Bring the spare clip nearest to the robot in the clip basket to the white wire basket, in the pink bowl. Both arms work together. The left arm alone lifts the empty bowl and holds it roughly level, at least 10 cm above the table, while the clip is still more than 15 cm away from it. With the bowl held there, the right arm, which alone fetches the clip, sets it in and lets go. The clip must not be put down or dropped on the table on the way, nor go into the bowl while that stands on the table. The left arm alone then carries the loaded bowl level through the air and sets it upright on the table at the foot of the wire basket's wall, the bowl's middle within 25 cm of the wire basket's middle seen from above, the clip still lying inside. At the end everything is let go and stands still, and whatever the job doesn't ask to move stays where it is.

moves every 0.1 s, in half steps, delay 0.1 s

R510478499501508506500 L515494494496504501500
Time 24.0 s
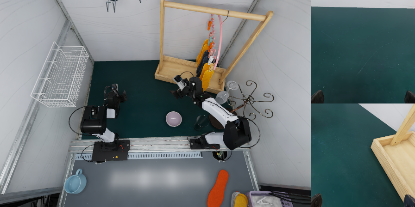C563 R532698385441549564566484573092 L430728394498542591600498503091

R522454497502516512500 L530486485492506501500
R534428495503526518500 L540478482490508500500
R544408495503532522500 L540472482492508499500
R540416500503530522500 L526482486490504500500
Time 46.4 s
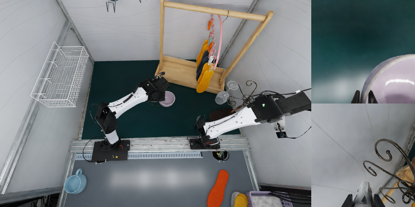C563 R634642320566561543430571508023 L506704366519591537598482492010

R467498551500474500500 L495486509504480501500
R461502552500472500500 L493484509504478501500
R463504548500474500500 L495484507504480501500
R457506549500474502500 L493486505507480503500
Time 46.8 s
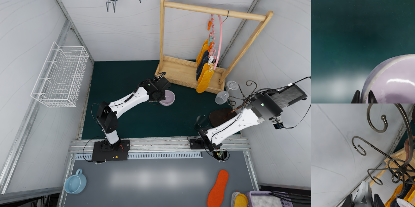C563 R627642331555562556429570492023 L506704367516591538598482502010

R451508548500472502500 L493488505507480503500
R456508541500476502500 L493488505505482503500
R451510540498474502500 L493486507505480503500
R446512543499472504500 L493484507507480503500
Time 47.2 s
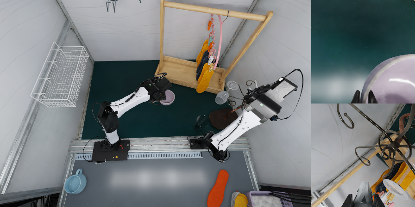C563 R619642339543562565431569480023 L506704367513591539598482509010

R451512538499476504500 L493486507507482503500
R451514538497476505500 L493486505507482503500
R447516540497472505500 L491488507505482503500
R453516537495476505500 L493486507507484503500
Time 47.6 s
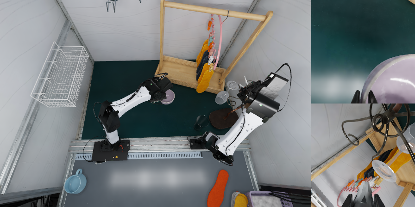C563 R608642346529563572435568466023 L506704368510591540597482515010

R451514540495474505500 L493486505507484503500
R446512545495472505500 L491486505507484505500
R449508538496474503500 L493486505507484505500
R445502541498474502500 L493486505507484505500
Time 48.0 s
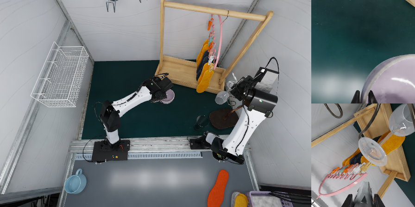C563 R599644354512566574441564452023 L505704369508591540596482521010

R443496541498474500500 L491488505505484505500
R443492541500474500500 L491486505505486505500
R441494541500474500500 L491486505507486505500
R438500542496474501500 L491488505507486505500
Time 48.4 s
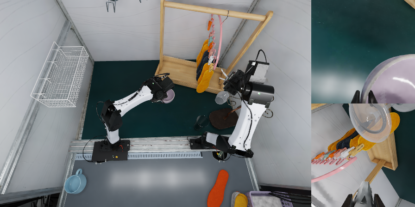C563 R589645361499569573449562440023 L506704369506591540595482526010

R432502545496474503500 L488488504507486505500
R429500539498474502500 L490488503507488505500
R426504533498474502500 L490486503507488505500
R422504534498472502500 L493486505507488505500
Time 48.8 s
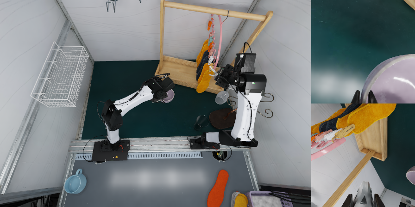C563 R576646368485572568460558430023 L505704369504591541594482530010

R445500526500482502500 L493486505507490505500
R442504521501482504500 L491488505507490505500
R434508516501478504500 L490488503505490507500
R417514514501472506500 L490488503505490507500
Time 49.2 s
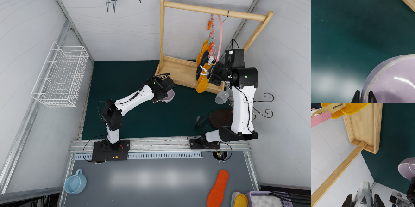C563 R566648371477574564469556423023 L505704369503591541593482533010

R436514516499480506500 L490488503507490507500
R444532504495482509500 L490488501507492507500
R446546490492482511500 L488488502507492507500
R438560477490476514500 L488488504507490507500
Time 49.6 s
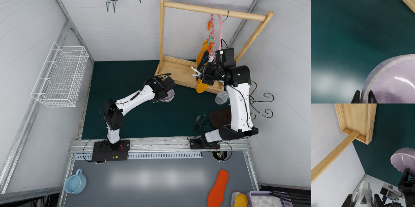C563 R557654372468576557477552418023 L505704369502591541592483535010

R450536479496482513500 L491488505505492505500
R456532478496482517500 L495492505505494503500
R459540480491482518500 L494498503502494502500
R460556476485480519500
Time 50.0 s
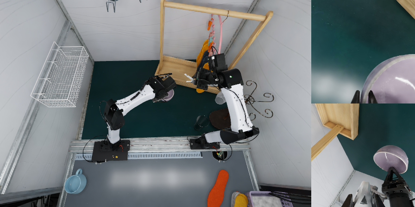C563 R551662368459578548482544412023 L504702370498590544591483538010

R449558485478474517500 L498502500498496500500
R443552494476470518500 L500502500498496500500
R452534501484474515500
R455534507484476513500
